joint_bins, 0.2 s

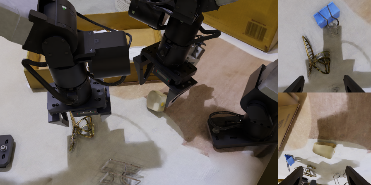R joints 58 70 42 -50 -11 110, 84 -104 73, -7 26 -96, -78 -62 -11, 76. L joints -87 89 56 -56 -4 -90, 33 53 63, 9 -1 -100, 6 -100 1, 69. Camera -328 -29 566, 64 -6 -77, -9 -100 -1

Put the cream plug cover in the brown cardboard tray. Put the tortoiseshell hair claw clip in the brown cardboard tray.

128 127 128 128 128 127 212 128 129 129 127 128 128 192
